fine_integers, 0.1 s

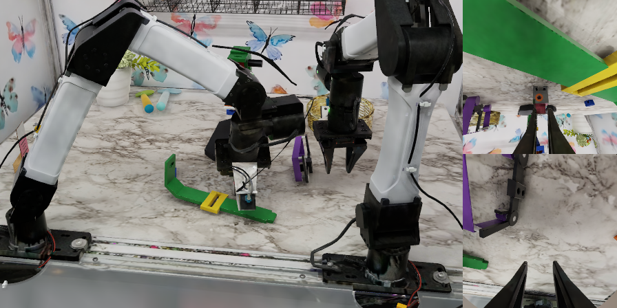R 244 -233 70, 1 0 -100, 23 -97 0, 38. L 222 -39 45, 48 13 -87, -24 97 1, 13. Camera -722 -154 617, 87 12 -48, 14 -99 0
24415,-23268,6998,31200,3644,176,3753,22162,-3890,4489,-3106,26076,956,1302

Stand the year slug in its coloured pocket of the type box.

24416,-23267,7009,31203,3644,196,3752,22094,-3992,4550,-3130,26074,863,3806
